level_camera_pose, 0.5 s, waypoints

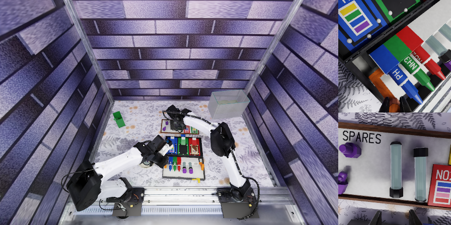R 57 816 549, -4 94 35, 100 2 5, 31. L -20 803 296, 44 89 8, 72 -30 -62, 14. Camera 886, 0 76 65, 100 0 0
R514704387496594535600502505031 L495701324544589508572470438014

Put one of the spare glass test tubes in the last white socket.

R514706392499592539600499505030 L495701324544589508572470438000
